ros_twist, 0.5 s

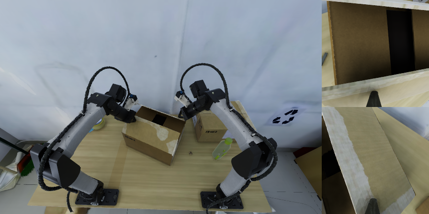R 342 -98 251, 22 50 -84, 66 -71 -25, 0. L 316 150 235, 26 -43 -86, -45 -85 28, 0. Camera -109 11 810, 68 0 -74, 2 -100 2

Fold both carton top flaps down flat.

right_twist: {linear: {x: -0.036, y: 0.016, z: -0.073}, angular: {x: -0.17, y: 0.08, z: 0.01}}
right_gripper: {position: 0.000}
left_twist: {linear: {x: 0.034, y: -0.016, z: -0.071}, angular: {x: 0.12, y: 0.11, z: -0.01}}
left_gripper: {position: 0.000}
